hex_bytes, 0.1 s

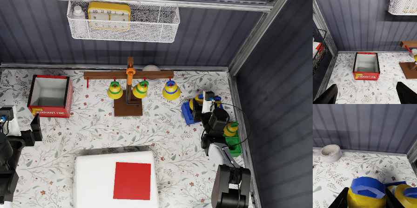R 317 1055 524, -13 35 93, 99 -2 15, 53. L -327 868 337, -5 35 93, 100 0 5, 92. Camera 1205, 11 90 43, 99 -12 0

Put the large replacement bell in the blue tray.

7B97FE8128027F3803E08800800800800800800000
